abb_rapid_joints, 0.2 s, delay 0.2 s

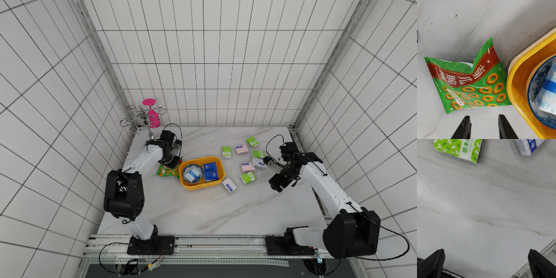R joints 5 76 62 -67 2 -35, 247 -286 142, 16 -1 -99, 63 -77 11, 93. L joints -9 97 73 -50 -1 15, 362 251 108, 26 -3 -96, -40 -91 -8, 31. Camera -120 48 890, 65 1 -76, 0 -100 -1
T_ROB_R: MoveAbsJ [5.4,76.0,62.2,-66.9,1.5,-34.6], vmax, fine, tool0;
T_ROB_R: g_MoveTo 92.5;
T_ROB_L: MoveAbsJ [-8.6,97.4,73.1,-50.4,-0.9,15.2], vmax, fine, tool0;
T_ROB_L: g_MoveTo 30.6;

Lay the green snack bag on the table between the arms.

T_ROB_R: MoveAbsJ [5.4,76.2,62.6,-66.9,1.6,-34.6], vmax, fine, tool0;
T_ROB_L: MoveAbsJ [-8.9,98.1,73.8,-49.6,-1.4,14.9], vmax, fine, tool0;
T_ROB_L: g_MoveTo 29.8;
